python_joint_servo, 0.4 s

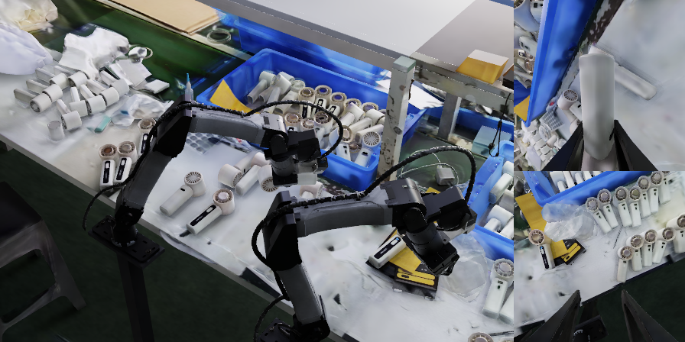R joints -47 73 79 -69 -11 -20, 220 -477 254, 45 -20 -87, -41 -91 0, 57. L joints -46 119 103 -62 -28 6, 365 21 130, 46 19 -87, -64 -60 -47, 37. Camera -778 -762 1313, 61 47 -64, 61 -79 0
right.servo_j([-0.818, 1.269, 1.374, -1.204, -0.191, -0.346])
right.gripper.move(0.057)
left.servo_j([-0.810, 2.085, 1.797, -1.079, -0.486, 0.105])
left.gripper.move(0.037)

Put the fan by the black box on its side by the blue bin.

right.gripper.move(0.058)
left.servo_j([-0.683, 2.207, 1.934, -1.237, -0.562, -0.210])
left.gripper.move(0.024)
